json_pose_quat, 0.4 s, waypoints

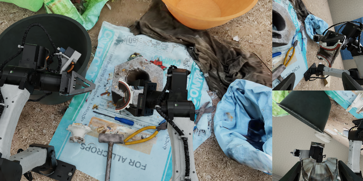R 244 -3 284, 5 93 -35, -84 -15 -53, 65. L 220 108 311, 32 -89 -31, -27 -40 88, 81. Camera -134 -162 1051, 46 15 -87, 32 -95 0
{"right": {"position": [0.244, -0.003, 0.284], "rotation": [0.511, -0.716, 0.404, 0.252], "gripper": 0.065}, "left": {"position": [0.220, 0.108, 0.311], "rotation": [0.546, 0.810, -0.022, 0.211], "gripper": 0.081}}

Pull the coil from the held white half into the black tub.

{"right": {"rotation": [0.511, -0.716, 0.404, 0.251], "gripper": 0.024}, "left": {"position": [0.228, 0.068, 0.323], "rotation": [0.550, 0.778, -0.073, 0.293]}}
